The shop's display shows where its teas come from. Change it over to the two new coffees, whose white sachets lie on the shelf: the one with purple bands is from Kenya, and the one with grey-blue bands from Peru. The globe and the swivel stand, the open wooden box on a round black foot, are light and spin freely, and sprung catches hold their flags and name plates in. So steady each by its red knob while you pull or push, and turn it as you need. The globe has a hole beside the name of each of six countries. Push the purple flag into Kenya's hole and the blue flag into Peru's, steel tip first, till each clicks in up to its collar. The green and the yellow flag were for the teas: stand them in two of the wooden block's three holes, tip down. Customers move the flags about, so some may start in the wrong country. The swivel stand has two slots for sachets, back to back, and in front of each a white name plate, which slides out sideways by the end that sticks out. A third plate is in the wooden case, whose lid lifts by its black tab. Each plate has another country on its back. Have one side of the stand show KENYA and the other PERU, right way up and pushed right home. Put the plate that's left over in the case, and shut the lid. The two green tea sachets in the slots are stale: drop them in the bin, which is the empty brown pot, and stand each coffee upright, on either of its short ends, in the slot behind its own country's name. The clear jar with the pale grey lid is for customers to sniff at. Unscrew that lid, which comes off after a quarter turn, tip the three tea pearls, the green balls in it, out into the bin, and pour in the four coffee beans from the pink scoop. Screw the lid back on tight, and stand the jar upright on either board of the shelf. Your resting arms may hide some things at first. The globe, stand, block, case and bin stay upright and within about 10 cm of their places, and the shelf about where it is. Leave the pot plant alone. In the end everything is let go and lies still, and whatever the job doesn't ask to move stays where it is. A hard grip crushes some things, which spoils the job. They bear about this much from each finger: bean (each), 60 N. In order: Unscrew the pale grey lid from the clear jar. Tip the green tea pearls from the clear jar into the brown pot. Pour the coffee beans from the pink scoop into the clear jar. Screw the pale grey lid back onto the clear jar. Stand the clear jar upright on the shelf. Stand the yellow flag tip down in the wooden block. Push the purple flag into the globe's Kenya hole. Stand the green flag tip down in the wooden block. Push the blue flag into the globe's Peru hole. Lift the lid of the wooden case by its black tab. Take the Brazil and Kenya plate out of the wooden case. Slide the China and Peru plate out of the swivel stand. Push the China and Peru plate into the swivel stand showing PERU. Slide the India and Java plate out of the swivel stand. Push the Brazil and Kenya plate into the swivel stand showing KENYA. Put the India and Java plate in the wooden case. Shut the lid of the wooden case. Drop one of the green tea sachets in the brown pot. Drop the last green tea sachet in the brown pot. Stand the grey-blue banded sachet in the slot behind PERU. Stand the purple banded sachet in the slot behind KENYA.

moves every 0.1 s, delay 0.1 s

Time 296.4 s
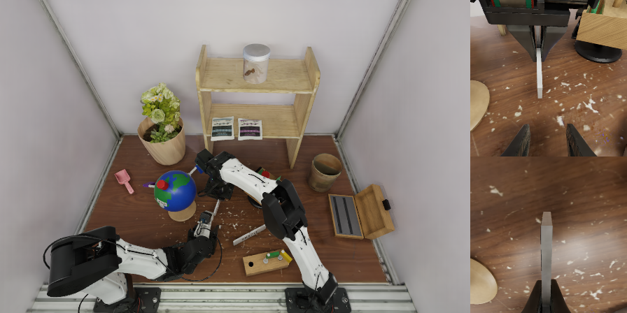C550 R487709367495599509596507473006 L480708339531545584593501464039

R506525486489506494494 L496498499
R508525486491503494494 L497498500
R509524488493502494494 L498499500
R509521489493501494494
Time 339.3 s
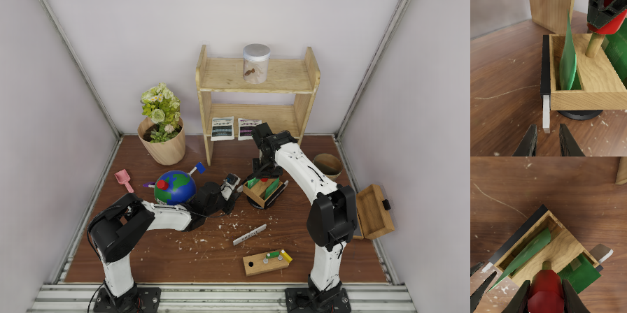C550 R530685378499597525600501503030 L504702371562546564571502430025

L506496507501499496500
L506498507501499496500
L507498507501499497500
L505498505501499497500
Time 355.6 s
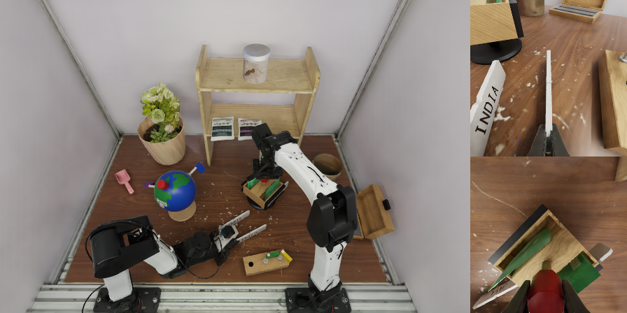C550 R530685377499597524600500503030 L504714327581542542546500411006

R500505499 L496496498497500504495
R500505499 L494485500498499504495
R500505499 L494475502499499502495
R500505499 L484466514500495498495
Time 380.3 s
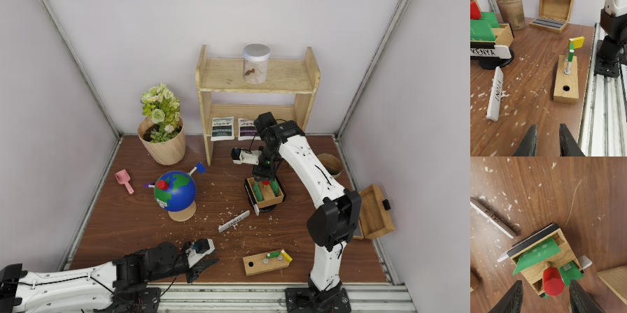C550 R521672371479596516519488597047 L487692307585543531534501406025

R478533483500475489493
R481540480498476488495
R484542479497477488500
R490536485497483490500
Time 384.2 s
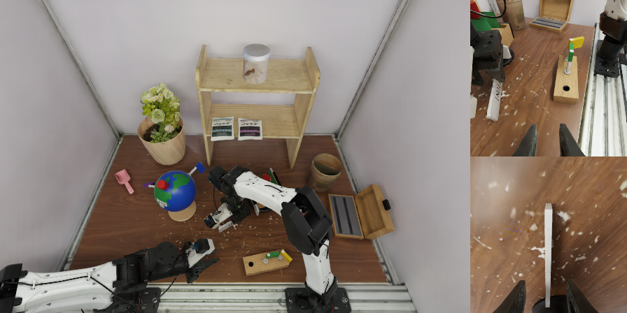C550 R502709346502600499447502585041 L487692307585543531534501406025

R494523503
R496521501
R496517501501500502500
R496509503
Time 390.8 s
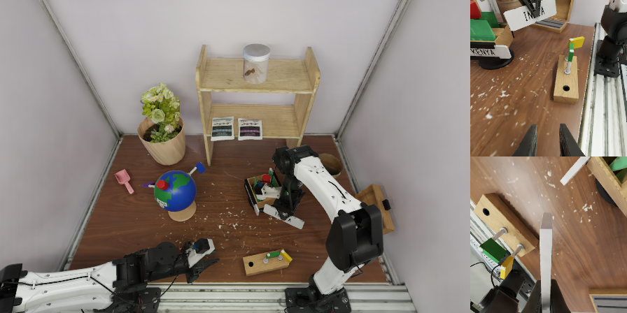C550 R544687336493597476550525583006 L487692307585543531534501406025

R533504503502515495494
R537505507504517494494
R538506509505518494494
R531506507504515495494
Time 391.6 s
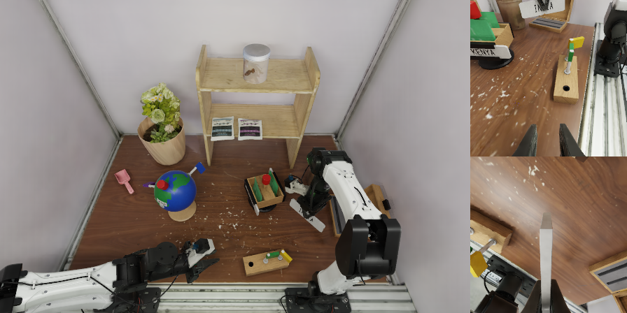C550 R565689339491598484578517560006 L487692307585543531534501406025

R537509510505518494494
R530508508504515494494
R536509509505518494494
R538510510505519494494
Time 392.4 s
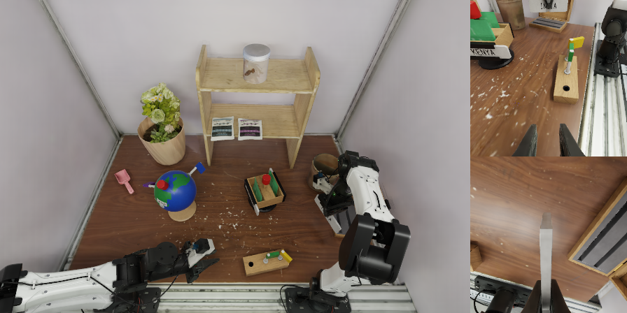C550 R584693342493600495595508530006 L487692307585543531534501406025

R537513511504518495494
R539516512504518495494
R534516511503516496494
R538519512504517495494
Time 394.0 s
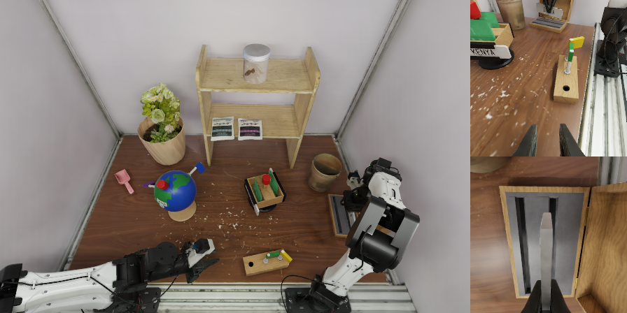C550 R612705352502599510600499490006 L487692307585543531534501406025

R507516504496499498494
R507513504497499498494
R507509503498500497494
R507507503499500497494
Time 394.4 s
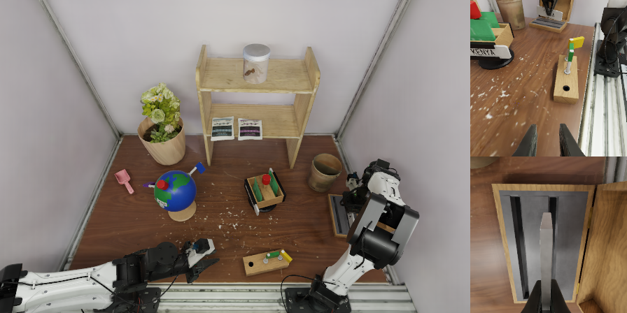C550 R612708352501600508600499490006 L487692307585543531534501406025

R507506503499500497494
R507506503
R507506502
R506506502
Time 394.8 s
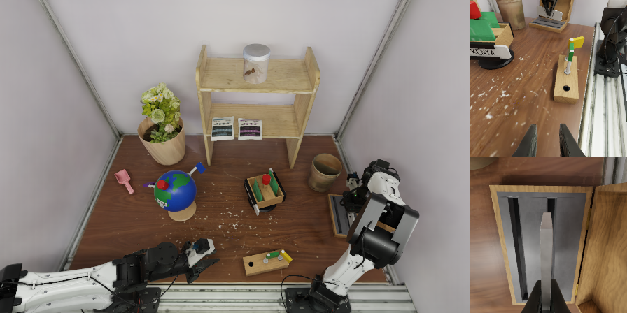C550 R613708353502600508599498490006 L487692307585543531534501406025

R504504501
R502501501
hold
hold
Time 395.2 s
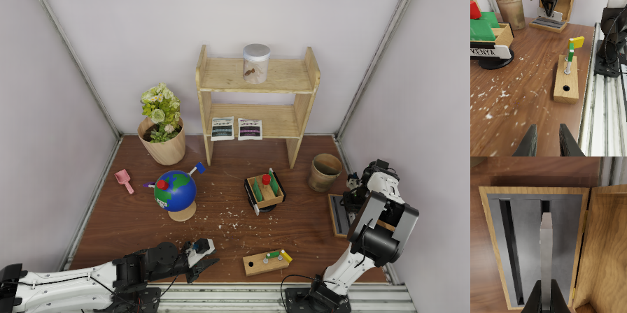C550 R614710353504600507599497490006 L487692307585543531534501406025

hold
R500501500
R500503500
R500505500499500501494
R499506500498499502494
R499507500498499502494
R500506500498500501494
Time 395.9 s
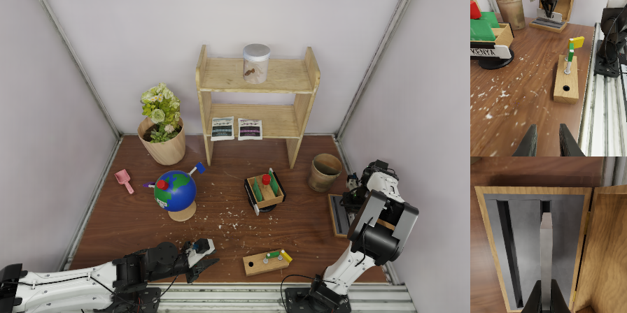C550 R614711353503600506599497490006 L487692307585543531534501406025

R500503501
R500503501499500501494
R501504501499500501494
R501506502498500501494
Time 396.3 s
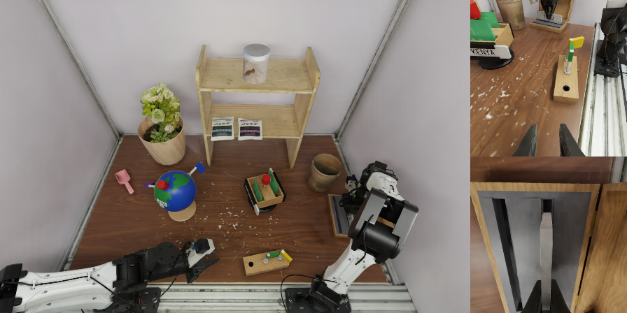C550 R614713353502600504600498490006 L487692307585543531534501406025

R501506502498500501494
R501506503498500501494
R502503502
R502502503
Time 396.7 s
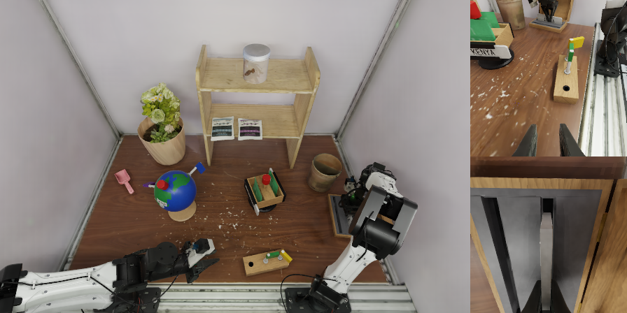C550 R614716352500600501600500490006 L487692307585543531534501406025

R501502503499500501494
R501501503
R501501502
R501501502
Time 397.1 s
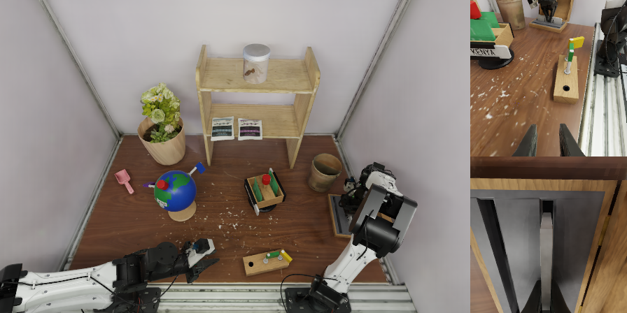C550 R614716353500600500600500490006 L487692307585543531534501406025

R501501502
R501501502
R501501502
R501501502
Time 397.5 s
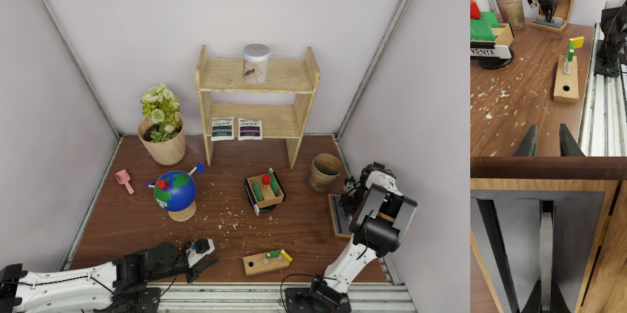C550 R614716353499600499600501490006 L487692307585543531534501406025

hold
R501501501501500500520
R500501500501500500521
R501501501501500499517
R506501501501500497500
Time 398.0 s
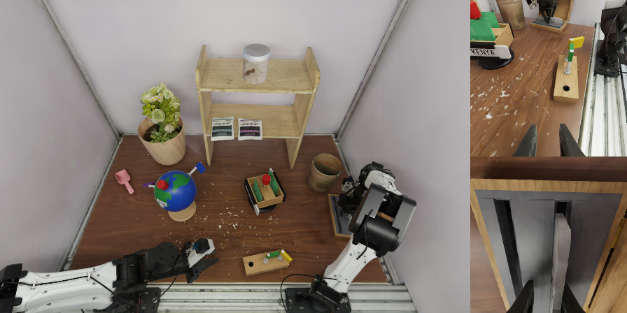C550 R612716353496600499600504491024 L487692307585543531534501406025

R506501501501501497500
R506501501501501497500
R505493498499501498500
R503485495498502498500
R503473495499506497500
R504462496499511495500
R500462496500514495500
R494466492500515496500
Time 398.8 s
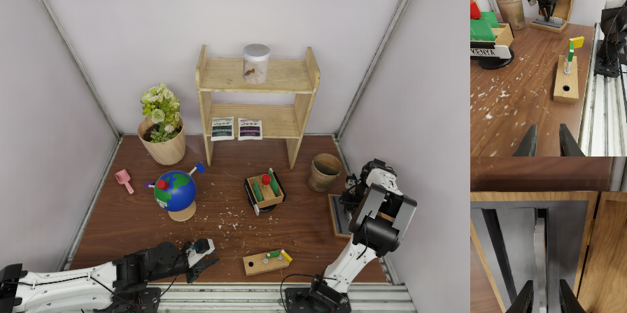C550 R615713355503600500599497487025 L487692307585543531534501406025

R489473489500516496500
R489477489500516497500
R487478490500518494500
R485478490501520491500
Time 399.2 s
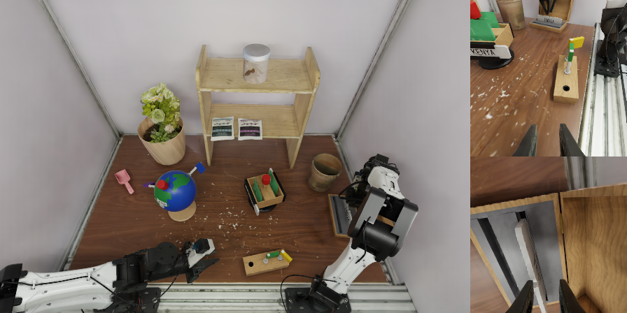C550 R618707355511599502595490472025 L487692307585543531534501406025

R487477490502521487500
R491476491503522485500
R496477492504522483500
R500478491505522483500
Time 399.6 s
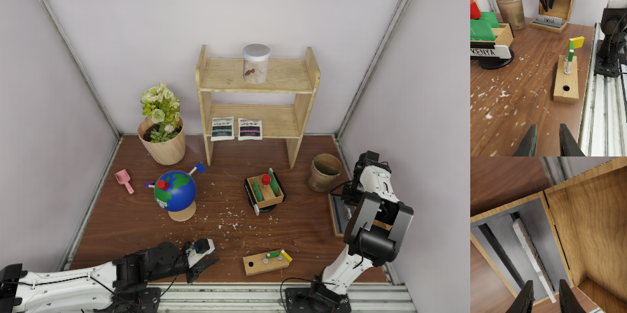C550 R616703354525597501587478456025 L487692307585543531534501406025

R501480491506521482500
R502478491507521481500
R503478492509520480533
R504478492510520480533
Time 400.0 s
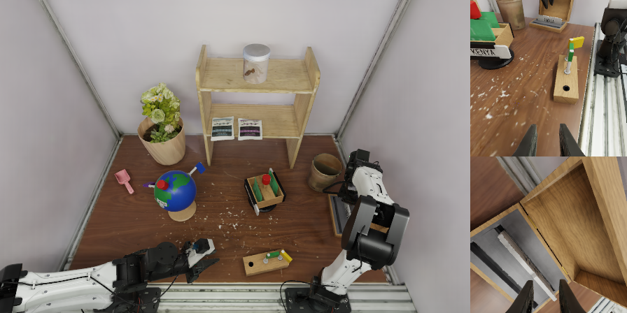C550 R618700354543590500572466440032 L487692307585543531534501406025

R505478491511519480518
R506477492512519480500
R506477493513518480500
R506477493514518480500
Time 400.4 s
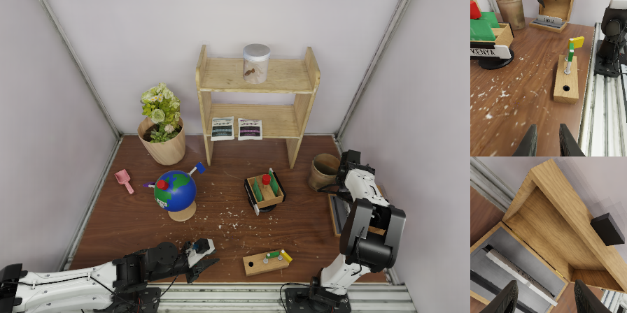C550 R620697354560580500553460426057 L487692307585543531534501406025

R506477493515517480500
R506477493516516479500
R507476493517515479500
R507476494518515479500
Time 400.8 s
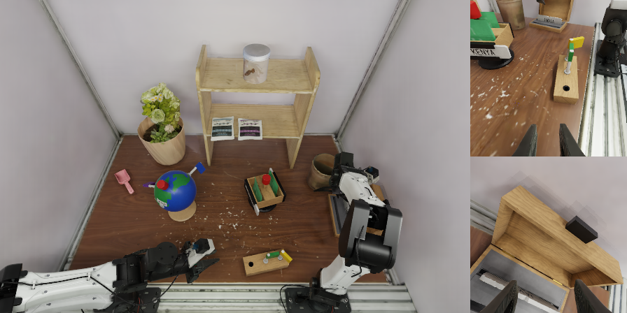C550 R623694354574568499534462414057 L487692307585543531534501406025

R508476495519514480500
R508476496520514480500
R508478496520513480500
R508478496521513480500
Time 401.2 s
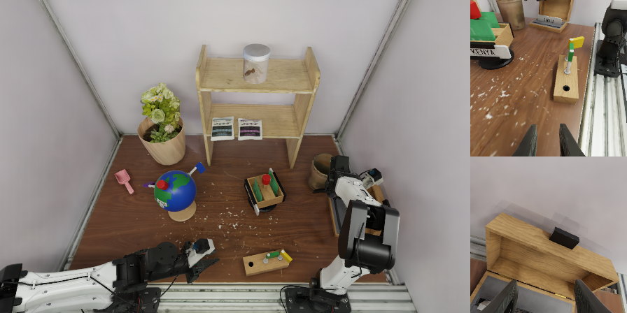C550 R626691353585553498516471406057 L487692307585543531534501406025

R509480495521512480500
R511482495521512480500
R511486495518511483500
R510489495515510486500
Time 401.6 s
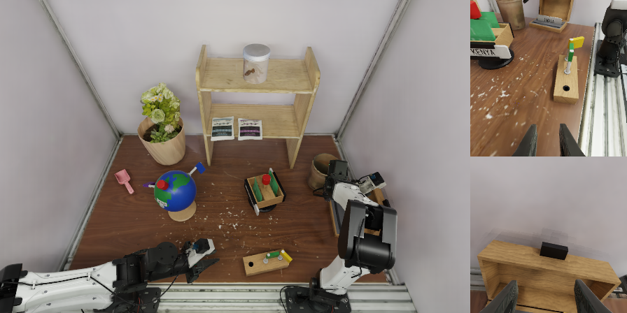C550 R629689353593537497502487401057 L487692307585543531534501406025

R508493496511508489500
R506497494507506493500
R505499493503505496500
R504500493501504497500
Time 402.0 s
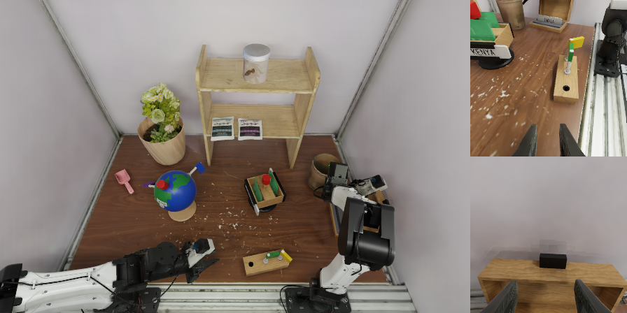C550 R632688353596528495495499400057 L487692307585543531534501406025

R503504492499504498500
R502504492498503499500
R500502493498502500500
R499500494
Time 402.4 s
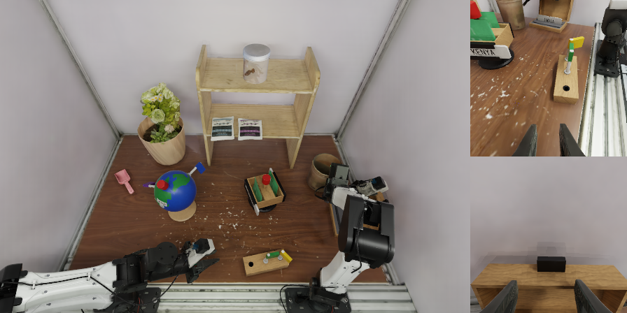C550 R633689352596526493492501400057 L487692307585543531534501406025

R498500494
R499499494
R499500494
R498500494
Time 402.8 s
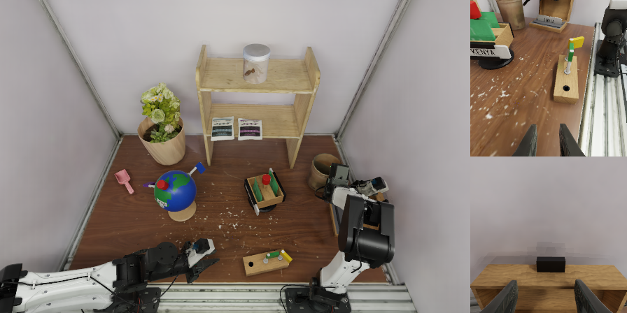C550 R633689352596526492492501400057 L487692307585543531534501406025

R499499495
R499499496
R499498498
R499498499
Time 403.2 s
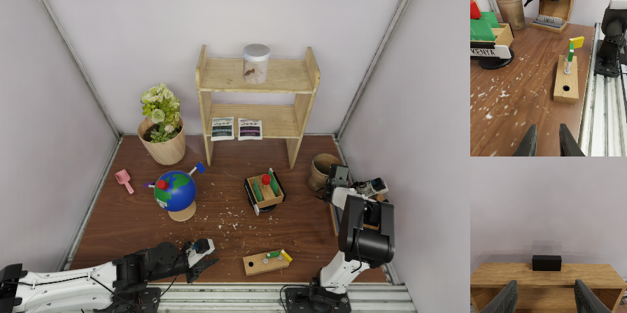C550 R633690351596526491491499400057 L487692307585543531534501406025

R500497500
R500497501
R500497501
R500498501
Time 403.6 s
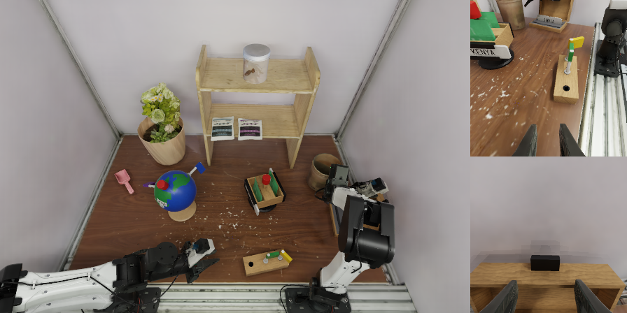C550 R633689350596526491491499400057 L487692307585543531534501406025

hold
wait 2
R505499503
R510499506501498500500
R518501505
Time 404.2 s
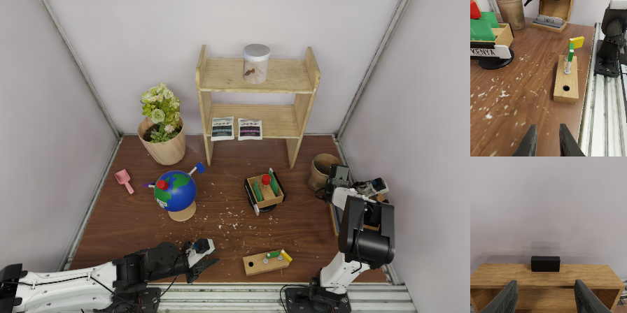C550 R633689351596526491491499400057 L487692307585543531534501406025

R522504505
R521507504500498501500
R518510504499498502500
R511512506498497503500
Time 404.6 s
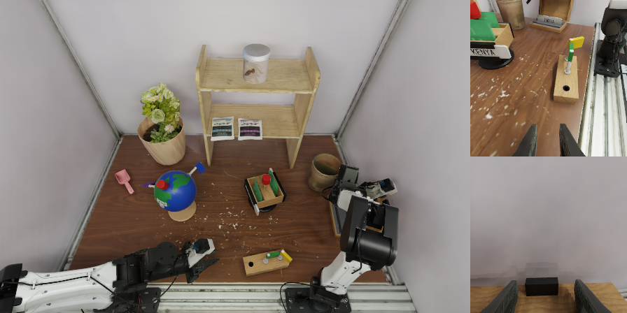C550 R639687349596524489488501401057 L487692307585543531534501406025

R505513507498497503500
R502513508498496503500
R501512508498496503500
R501513507498496503500
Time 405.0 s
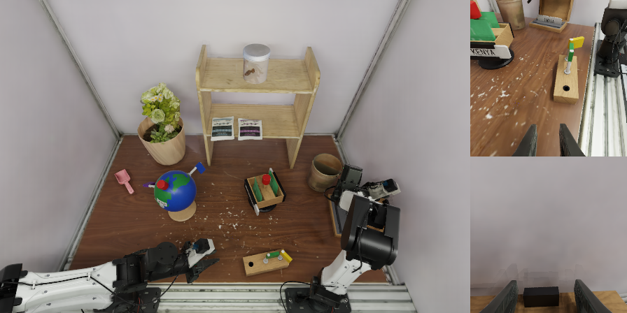C550 R641687349596524488488501401057 L487692307585543531534501406025

R501513507498497503500
R500511505498497503495
R500509504499498503495
R500508504500498503495
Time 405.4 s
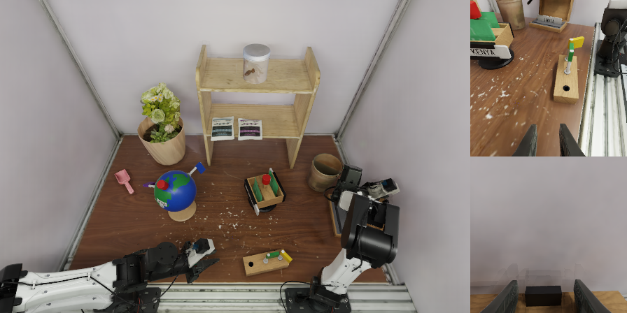C550 R642688349596524488488499401055 L487692307585543531534501406025

R500508504499498503495
R499508504499498502495
R498507504499497502495
R498507503499497502495
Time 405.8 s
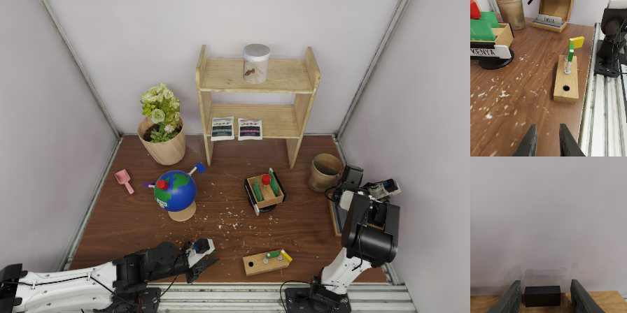C550 R643689349596524487487500401049 L487692307585543531534501406025

R497506503499498502495
R497506502499498502495
R497506502500498502495
R498505502499498502495
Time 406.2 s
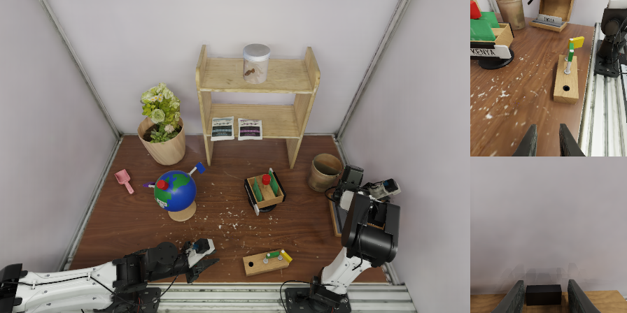C550 R643689349596524488488500401043 L487692307585543531534501406025

R498505501499498502495
R497505501499498502495
R497505501499499502495
R498505500499499502495
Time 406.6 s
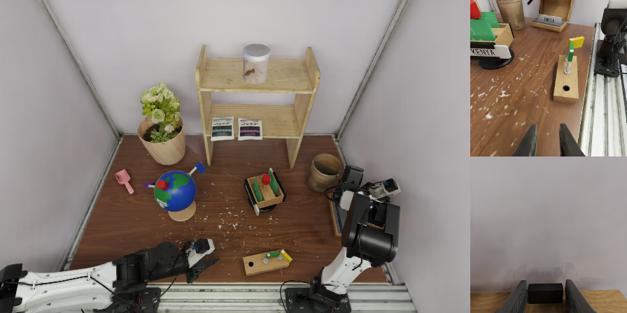C550 R643689350596525489489500401037 L487692307585543531534501406025

R498504500499499501495
R498504500499499501495
R498504499499500501495
R493506497498500503509
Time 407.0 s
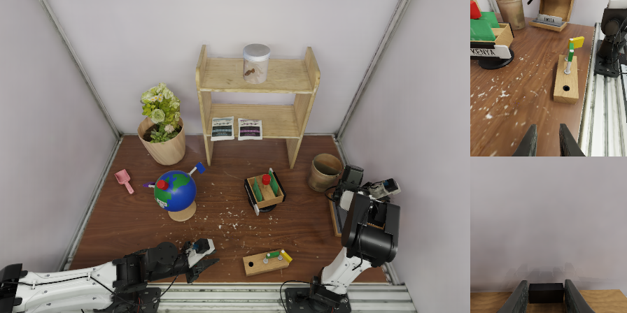C550 R643689350596525489489500401036 L487692307585543531534501406025

R488507495497500506500
R478505493497501509500
R469502491496500512500
R460500491496500515500
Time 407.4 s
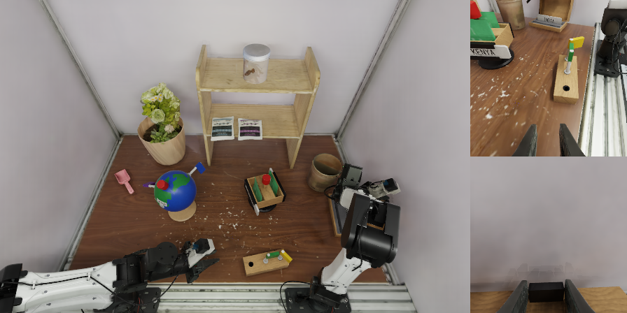C550 R641689350595528488487502401036 L487692307585543531534501406025

R456499491496500516500
R451500492498501517500
R449501493500502518500
R463501492500502514500
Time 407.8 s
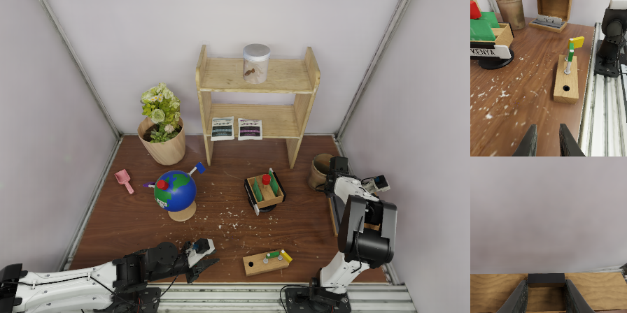C550 R628688352591540490489499401036 L487692307585543531534501406025

R465506494501503513500
R465509497502503513500
R472507497500503510500
R471512499501502511500
